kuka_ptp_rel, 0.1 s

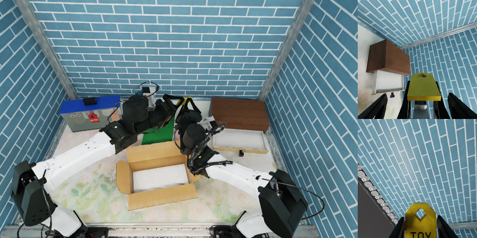R joints 45 81 52 43 44 101, 382 -96 347, 99 0 15, 14 34 -93, 39. L joints -44 91 81 1 3 -70, 367 -57 351, 67 -72 -17, -13 -34 93, 79. Camera -132 -48 875, 64 -2 -77, -1 -100 2

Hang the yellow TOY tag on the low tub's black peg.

R: GRIP(0.0)
L: PTP_REL {A1 0.01, A2 0.41, A3 0.36, A4 0.02, A5 0.01, A6 0.00}
L: GRIP(79.7)
